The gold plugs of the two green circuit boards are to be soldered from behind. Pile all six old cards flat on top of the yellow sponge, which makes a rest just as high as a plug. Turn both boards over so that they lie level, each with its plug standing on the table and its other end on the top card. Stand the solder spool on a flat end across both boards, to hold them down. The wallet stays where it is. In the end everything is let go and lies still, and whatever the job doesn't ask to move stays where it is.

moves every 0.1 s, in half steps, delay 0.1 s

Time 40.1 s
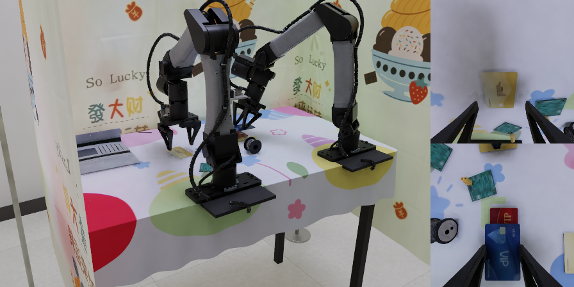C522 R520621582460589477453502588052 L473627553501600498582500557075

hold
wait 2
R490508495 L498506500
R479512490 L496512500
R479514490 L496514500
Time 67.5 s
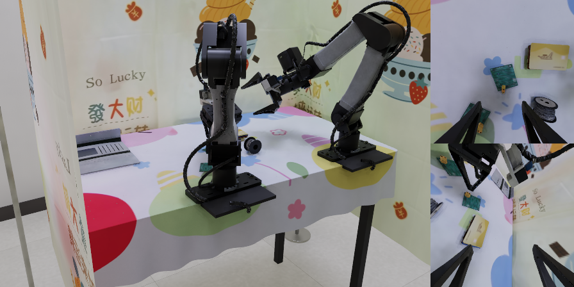C522 R527600585408535483461422549093 L502616551486593533587495550064

R506444505553476550500 L503514508501508508500
R504448504556478546500 L501514508501508510500
R504454502556480544500 L501512508499510510500
R506458501556480542500 L499510508499512510500
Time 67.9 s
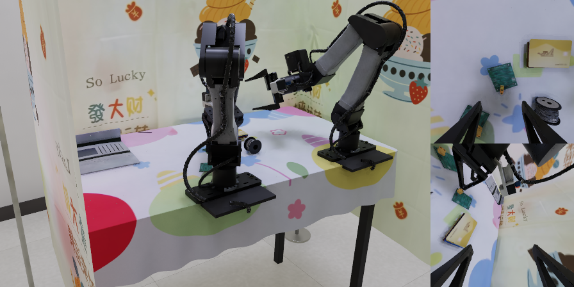C522 R528595586404520479475408529093 L503618551486593533588496547064

R506460503558482542500 L497508508499512510500
R504464502554484538500 L497512506499510508500
R504468500551486533500 L497518506499506508500
R504468500549488531500 L497522506499504506500
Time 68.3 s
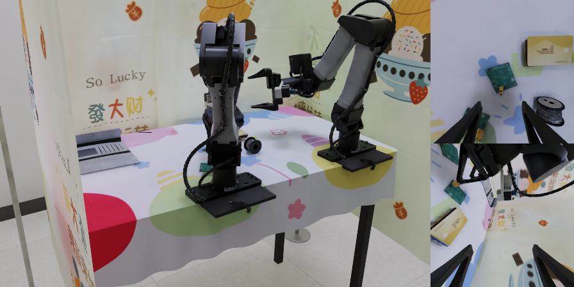C522 R528593586404509475488401509093 L503620551486593533590498543064

R504474502538492524500 L497516506501502506500
R504480502528496517500 L497508508503502506500
R504482502519498512500 L497502508503502506500
R504486502513500509500 L497500508501502506500
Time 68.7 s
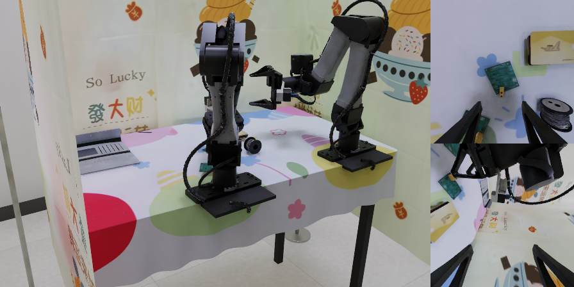C522 R528591586404504471497400495093 L503622551486593533591499542064

R504490504511500507500 L497500508501502506500
R504494504508502505500 L497500506501502506500
R502496504506502503500 L497500506
L498500504
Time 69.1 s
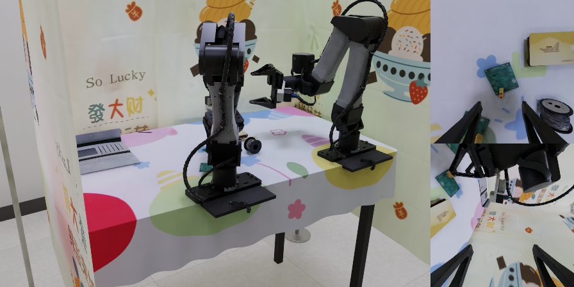C522 R529590586404503471500400491093 L503622551485593533591500542064

hold
hold
hold
hold
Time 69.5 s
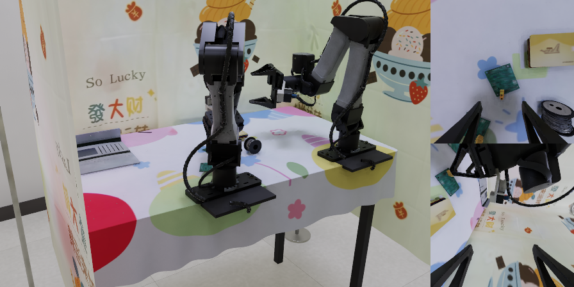C522 R529590586404503471501401490093 L503622552484593534591501542064

L500510502500500498462
L500518504500500498462
L498524504500500498479
L500524504
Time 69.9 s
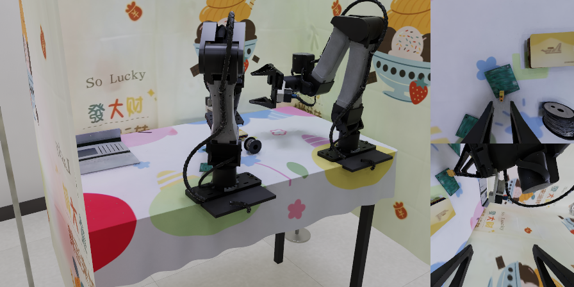C522 R529590586404503471501401489093 L503623552483593533591501541027

L499514506
L499512506
L500512504
L500518500
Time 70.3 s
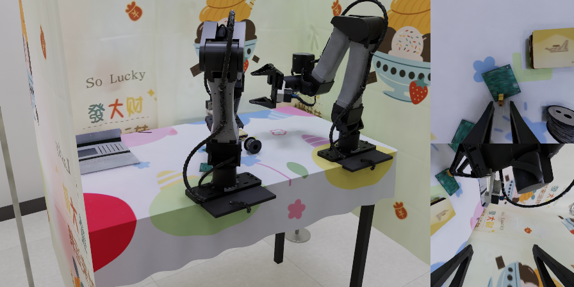C522 R529590586404502471501401489093 L503626552484593534591502540027

L500516500
L500510500
L500504502
hold
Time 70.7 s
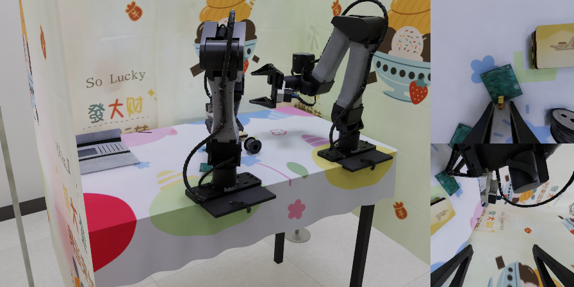C522 R529590586404503471501401489093 L503628552484593534591502540027

hold
L498504498
L498504498
hold
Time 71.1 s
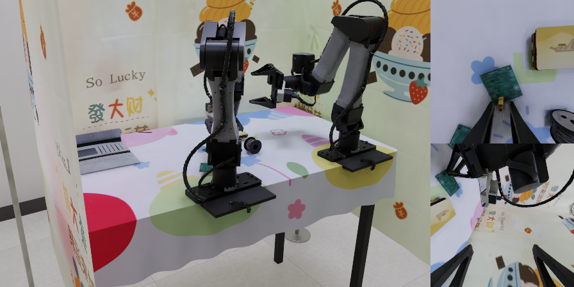C522 R529590586404503471501401489093 L502628552483592534591501541027

hold
hold
hold
hold
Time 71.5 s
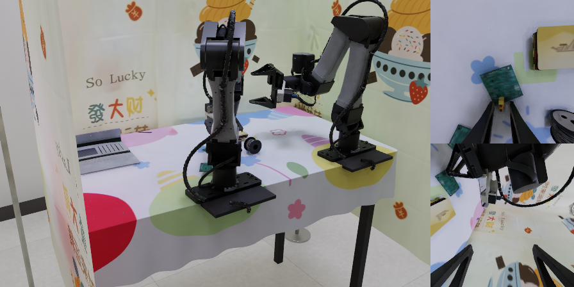C522 R529590586404503471501401489093 L503628552484593534591500541027

hold
L500500500500502500474
R500502500 L500500500500500502474
R502504502 L500500500500500502490
